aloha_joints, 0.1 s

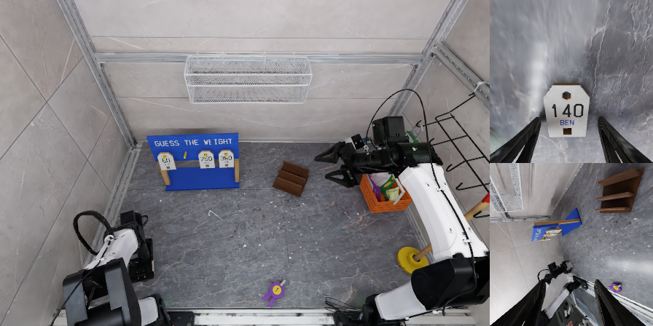R joints 4 87 94 -63 -42 45, 347 -170 314, 37 70 -61, -29 -53 -79, 64. L joints 20 75 32 -47 -6 -85, 166 383 16, -1 11 -99, 97 26 1, 77. Camera -121 65 891, 64 -1 -77, -1 -100 1
[0.347, 1.313, 0.565, -0.816, -0.113, -1.485, 0.84, 0.068, 1.516, 1.637, -1.102, -0.740, 0.784, 0.70]

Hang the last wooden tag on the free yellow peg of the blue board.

[0.346, 1.319, 0.561, -0.816, -0.110, -1.487, 0.84, 0.068, 1.516, 1.637, -1.102, -0.740, 0.784, 0.70]
